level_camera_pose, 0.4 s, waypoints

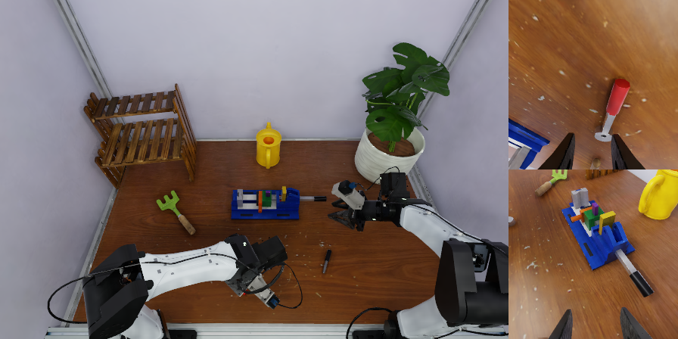R 233 755 444, -76 56 34, 42 1 91, 44. L -40 815 273, -6 97 25, -68 14 -72, 35. Camera 882, -1 78 63, 100 1 0
R558689361424556534542501591044 L490704318494597525432514428035

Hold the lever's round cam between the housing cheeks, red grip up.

R558689361424556534541501591044 L489705313490599514425501434035
